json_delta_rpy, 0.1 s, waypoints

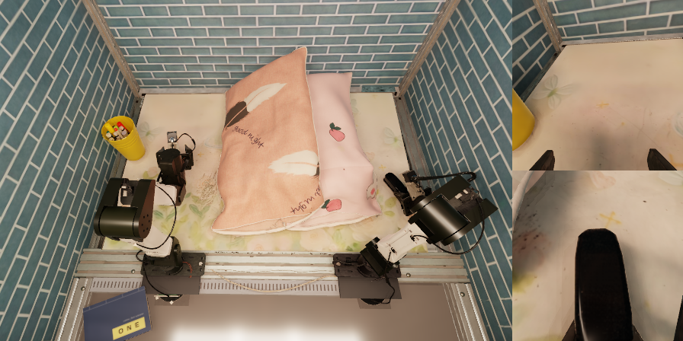R 251 -465 18, 74 22 -64, 41 -90 15, 33. L 383 335 96, 91 26 -34, 21 -96 -18, 72. Camera -179 18 931, 49 3 -87, 1 -100 -2

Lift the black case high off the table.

{"right": {"position": {"x": -1.1, "y": -3.3, "z": 10.9}, "rotation": {"roll": -0.8, "pitch": -0.9, "yaw": 0.4}, "grip": 0.00}, "left": {"grip": 0.75}}
